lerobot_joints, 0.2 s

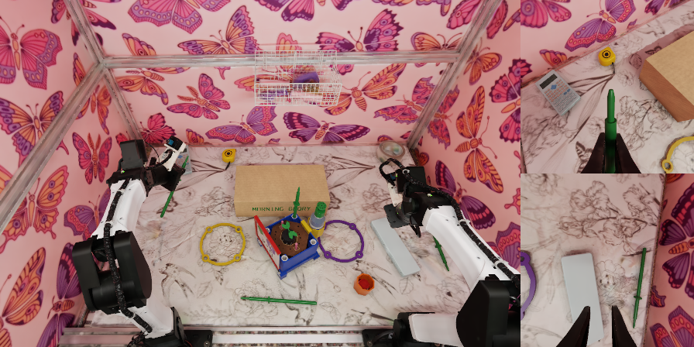R joints 0 77 59 -46 17 -14, 315 -352 142, 42 -29 -86, 9 -93 36, 22. L joints 13 93 76 -29 30 35, 447 319 203, 69 -36 -62, -52 -85 -10, 9. Camera -128 62 880, 64 1 -77, 0 -100 -1
{"right_j1.pos": -0.5, "right_j2.pos": 76.7, "right_j3.pos": 58.6, "right_j4.pos": -45.6, "right_j5.pos": 17.1, "right_j6.pos": -14.1, "right_grip.pos": 23, "left_j1.pos": 13.3, "left_j2.pos": 93.2, "left_j3.pos": 75.9, "left_j4.pos": -28.8, "left_j5.pos": 30.3, "left_j6.pos": 35.2, "left_grip.pos": 10}

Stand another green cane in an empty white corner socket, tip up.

{"right_j1.pos": -12.1, "right_j2.pos": 88.1, "right_j3.pos": 67.1, "right_j4.pos": -53.4, "right_j5.pos": 9.8, "right_j6.pos": -22.2, "right_grip.pos": 25, "left_j1.pos": 6.7, "left_j2.pos": 80.6, "left_j3.pos": 64.0, "left_j4.pos": -11.6, "left_j5.pos": 35.5, "left_j6.pos": 25.2, "left_grip.pos": 0}
